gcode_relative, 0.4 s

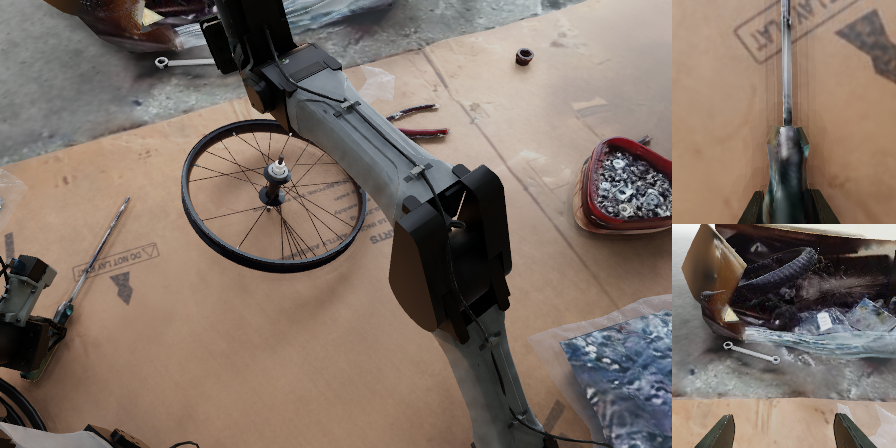R 573 122 284, 90 29 -32, 34 -93 11, 62. L 200 418 21, 41 -11 -90, -22 -98 2, 29. Camera -1 -5 697, 50 -1 -87, -1 -100 1

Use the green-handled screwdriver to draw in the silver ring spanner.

T1 G91 G1 X0.0 Y0.0 Z0.0 A0.0 B0.0 C0.0 S61.7
T2 G91 G1 X5.6 Y-2.7 Z22.6 A-2.3 B0.6 C1.5 S0.0
